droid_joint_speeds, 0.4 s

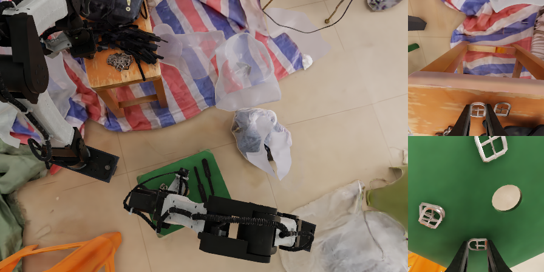R joints 98 123 61 -28 0 100, -43 15 296, 0 -2 -100, -4 -100 2, 22. L joints 18 107 69 -53 0 -109, 305 406 409, -4 -1 -100, 80 60 -3, 18. Camera -4 4 1239, 22 -2 -98, 32 -94 9

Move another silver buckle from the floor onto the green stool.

[0.00, 0.00, 0.00, 0.00, 0.00, 0.00, 1.00, 0.00, 0.01, 0.01, 0.00, 0.00, 0.00, 1.00]
